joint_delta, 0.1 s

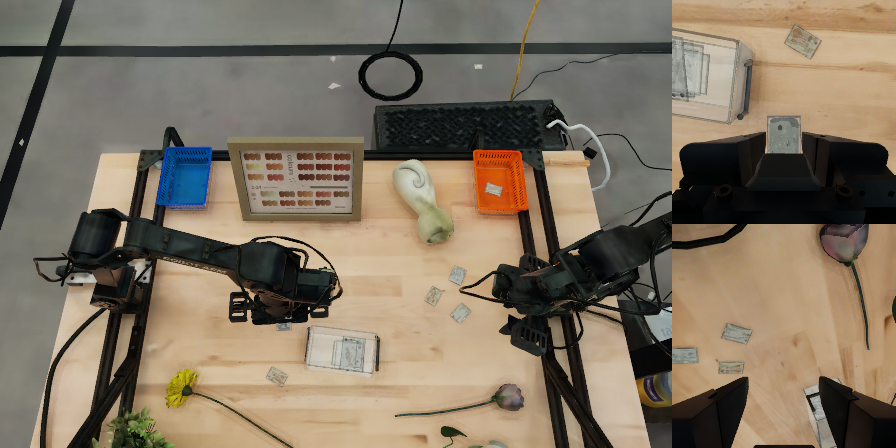R joints 24 46 45 -68 -1 45, -71 -308 165, -15 31 -94, -92 30 24, 49. L joints -4 109 83 -63 7 -99, -62 109 102, -13 0 -99, -5 100 1, 29. Camera -275 -10 1047, 40 2 -91, 1 -100 -1

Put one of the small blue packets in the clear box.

R500500500500500500499 L488527549477490503471
